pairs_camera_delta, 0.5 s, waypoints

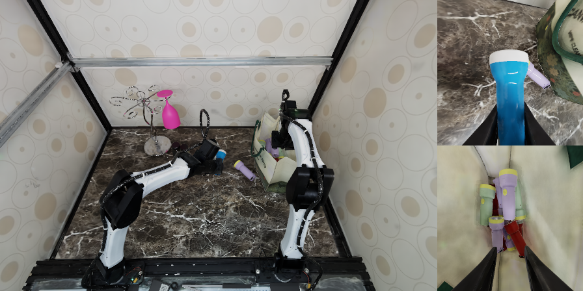R 272 9 894, 7 43 90, 99 8 -12, 45. L 0 97 921, 41 14 90, 91 -3 -41, 33. Camera 878, 1 -64 -77

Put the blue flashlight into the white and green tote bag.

R: position x=-13 y=-28 z=-56 rotation rx=+4.8 ry=-3.6 rz=-1.6 grip=-1 | L: position x=+7 y=-27 z=-35 rotation rx=+2.5 ry=+8.1 rz=-9.0 grip=-15
